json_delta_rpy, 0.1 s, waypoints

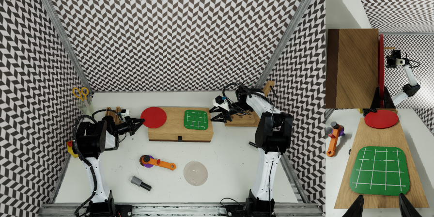R 434 -193 139, 3 85 -52, 100 -3 0, 51. L 425 180 105, 44 -89 -5, 1 -5 100, 5. Camera -119 57 879, 63 1 -77, 0 -100 -2

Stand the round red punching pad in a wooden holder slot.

{"right": {"position": {"x": 0.0, "y": -0.2, "z": -0.3}, "rotation": {"roll": -0.2, "pitch": -0.2, "yaw": 0.3}, "grip": 0.53}, "left": {"position": {"x": 13.2, "y": 35.9, "z": 24.8}, "rotation": {"roll": 7.5, "pitch": 5.2, "yaw": 13.6}, "grip": 0.00}}
